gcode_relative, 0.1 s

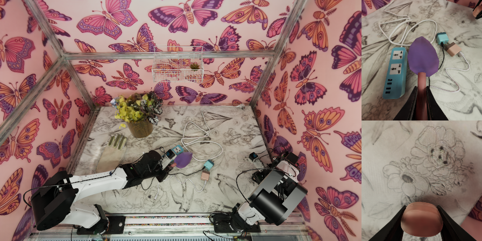R 204 -455 32, 30 11 -95, 50 -86 6, 57. L 233 -1 88, 42 -59 -68, -81 -59 1, 18. Camera -120 -58 888, 63 0 -77, -1 -100 -1

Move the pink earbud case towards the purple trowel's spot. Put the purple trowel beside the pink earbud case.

T1 G91 G1 X0.0 Y0.0 Z0.0 A0.0 B0.0 C0.0 S37.6
T2 G91 G1 X-0.6 Y-9.6 Z-0.5 A0.1 B0.3 C-0.7 S0.0
